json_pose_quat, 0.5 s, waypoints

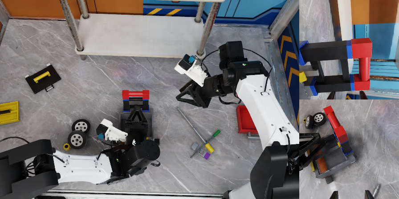R 322 -147 176, 11 72 -69, 88 -39 -28, 32. L 282 -10 125, 99 1 -17, 17 -8 98, 28. Camera -43 -40 890, 43 -1 -90, 2 -100 2
{"right": {"position": [0.322, -0.147, 0.176], "rotation": [0.311, -0.799, -0.454, -0.243], "gripper": 0.032}, "left": {"position": [0.282, -0.010, 0.125], "rotation": [0.435, 0.562, 0.520, 0.474], "gripper": 0.028}}

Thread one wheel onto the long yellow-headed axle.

{"right": {"position": [0.312, -0.183, 0.163], "rotation": [0.252, -0.910, -0.262, -0.200], "gripper": 0.033}, "left": {"position": [0.287, -0.005, 0.149], "rotation": [0.454, 0.526, 0.540, 0.476]}}
